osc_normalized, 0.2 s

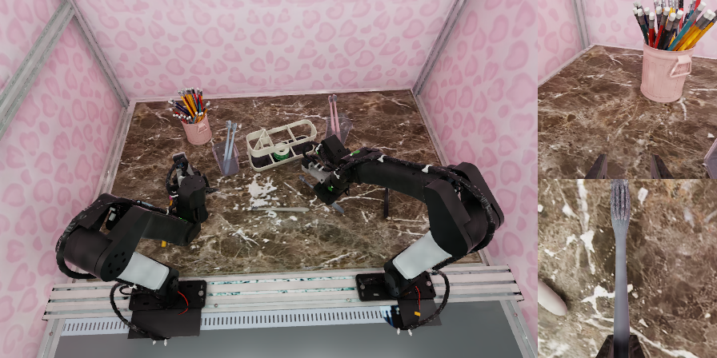R 265 -141 49, 21 17 -96, 66 -75 1, 10. L 335 268 107, 92 31 -23, 32 -95 -1, 31. Camera -176 21 847, 53 0 -85, -4 -100 -2

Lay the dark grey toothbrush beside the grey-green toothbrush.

[0.020, 0.154, 0.014, 0.001, -0.001, 0.226, 1.00, 0.000, 0.000, 0.000, 0.000, 0.000, 0.000, 0.35]
